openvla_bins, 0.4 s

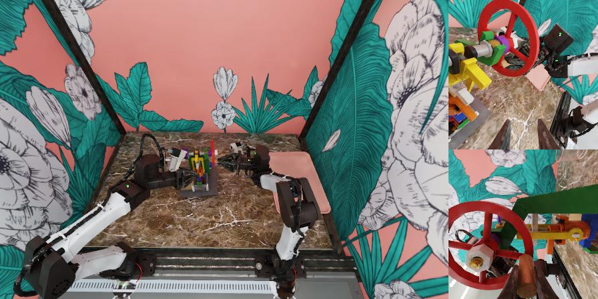R -18 52 848, -99 -9 5, -2 63 77, 17. L -115 98 754, 85 -9 52, 53 16 -84, 31. Camera 910, 2 -63 -78

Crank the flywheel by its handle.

127 111 141 122 128 125 43 128 128 128 128 128 128 82
